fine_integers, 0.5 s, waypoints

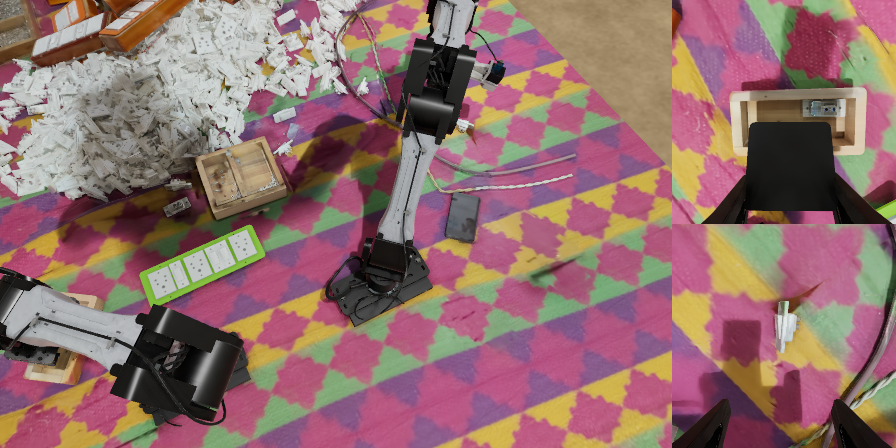R 296 -536 92, -17 -23 -96, -67 74 -6, 74. L 139 372 119, 17 34 -93, 84 -54 -4, 57. Camera -197 4 864, 38 -19 -91, -45 -90 1
29615,-53640,9233,10355,-27020,2227,7354,13869,37234,11937,-25414,-13681,-4691,5725

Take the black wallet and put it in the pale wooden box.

28455,-55074,8433,9231,-25745,1886,7448,11810,38035,10937,-25309,-13398,-3129,4219
